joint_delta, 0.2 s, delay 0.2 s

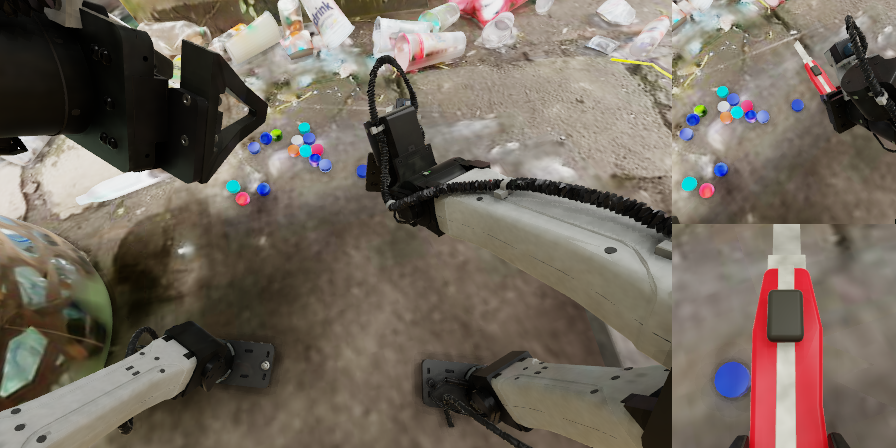R joints 32 93 52 -10 20 24, 376 -61 102, 69 4 -72, 3 -100 -2, 35. L joints -26 67 105 -81 0 0, 223 121 409, 67 -33 -67, -44 -90 0, 94. Camera 57 -2 557, 38 7 -92, 9 -100 -4

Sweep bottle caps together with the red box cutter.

R501437419404645710465 L501497503502502500500
